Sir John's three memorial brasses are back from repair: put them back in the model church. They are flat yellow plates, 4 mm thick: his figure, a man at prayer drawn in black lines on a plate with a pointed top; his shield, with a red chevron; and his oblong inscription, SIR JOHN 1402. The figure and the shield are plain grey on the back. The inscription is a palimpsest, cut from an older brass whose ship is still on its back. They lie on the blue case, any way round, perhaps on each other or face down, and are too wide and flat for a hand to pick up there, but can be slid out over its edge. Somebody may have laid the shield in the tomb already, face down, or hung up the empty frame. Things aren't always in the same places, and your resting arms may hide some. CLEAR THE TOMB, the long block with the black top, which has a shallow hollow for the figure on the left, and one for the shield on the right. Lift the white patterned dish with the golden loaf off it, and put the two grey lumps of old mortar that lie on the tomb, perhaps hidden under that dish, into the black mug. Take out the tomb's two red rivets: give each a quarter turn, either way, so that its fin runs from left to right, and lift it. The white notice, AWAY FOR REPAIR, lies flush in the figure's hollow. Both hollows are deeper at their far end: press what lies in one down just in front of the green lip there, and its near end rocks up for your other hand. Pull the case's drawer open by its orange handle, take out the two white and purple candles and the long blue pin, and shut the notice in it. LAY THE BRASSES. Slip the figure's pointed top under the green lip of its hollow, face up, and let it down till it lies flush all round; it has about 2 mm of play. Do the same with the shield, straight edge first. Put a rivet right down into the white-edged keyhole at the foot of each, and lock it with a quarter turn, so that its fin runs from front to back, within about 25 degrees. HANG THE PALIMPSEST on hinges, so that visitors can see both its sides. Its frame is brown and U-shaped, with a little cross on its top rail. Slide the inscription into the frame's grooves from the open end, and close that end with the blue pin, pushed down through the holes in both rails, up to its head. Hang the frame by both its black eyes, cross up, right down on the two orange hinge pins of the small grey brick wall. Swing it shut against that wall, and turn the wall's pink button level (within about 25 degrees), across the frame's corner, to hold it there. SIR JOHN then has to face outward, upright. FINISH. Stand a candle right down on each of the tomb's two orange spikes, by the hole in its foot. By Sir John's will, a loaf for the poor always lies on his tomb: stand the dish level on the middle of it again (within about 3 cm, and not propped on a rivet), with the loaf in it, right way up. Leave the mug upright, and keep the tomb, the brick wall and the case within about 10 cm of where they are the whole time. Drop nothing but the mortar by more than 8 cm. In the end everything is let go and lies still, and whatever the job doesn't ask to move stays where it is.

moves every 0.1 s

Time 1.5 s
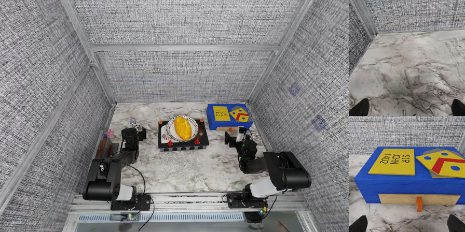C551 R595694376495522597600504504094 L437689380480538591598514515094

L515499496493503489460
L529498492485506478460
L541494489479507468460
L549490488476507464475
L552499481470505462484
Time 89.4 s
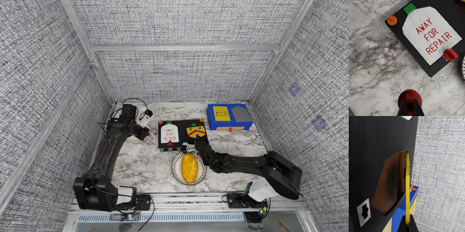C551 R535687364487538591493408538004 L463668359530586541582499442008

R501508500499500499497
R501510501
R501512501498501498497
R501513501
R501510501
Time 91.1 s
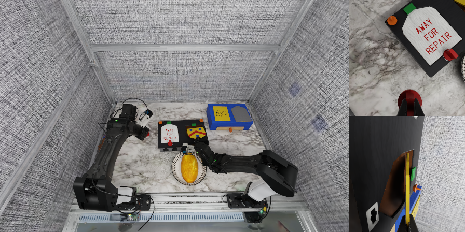C551 R536691365488539591493408538004 L463668359530586541582499442008

R495505501500501503497
R496504501
R497504500
R497506503498499502497
R497508506498499503497
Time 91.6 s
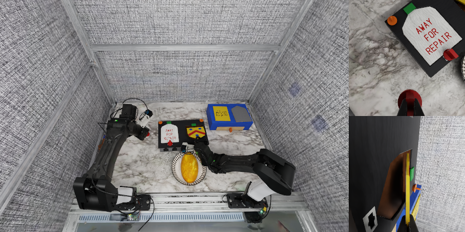C551 R535691365489537592497407536004 L463668359530586541582499442008

R497508506498499503497
R497508506498499502497
R498510506498499502497
R498511507498498502497
R498514506501498501497
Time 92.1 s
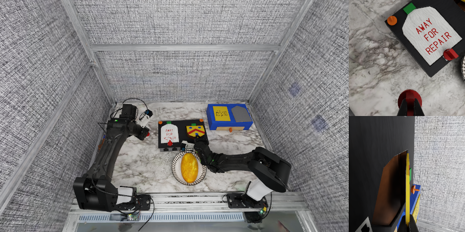C551 R535691368490533594502406534004 L463668359530586541582499442008

R498516504504498501497
R499515504503498501497
R499513502
R499511502498497500497
R500510501497497500497
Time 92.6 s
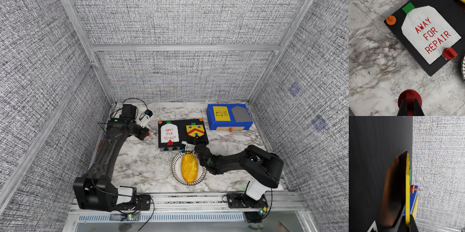C551 R535692368489527596503404528004 L463668359530586541582499442008

R500510501497498500497
R500510501496498499497
R500510501496498499497
R500510501496498499497
R500510501496498499497
R500509495496498499497
R500507489496498499497
R501504486495497498497
R503500485494497497497
R503495487492497495497
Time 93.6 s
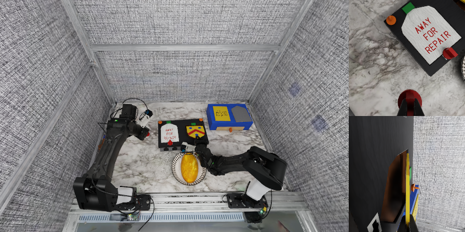C551 R535692366489529595502405530004 L463668359530586541582499442008

R503490490491496493497
R502486493491496493497
R499481495492495493497
R498485497494496495497
R498491497496497496497
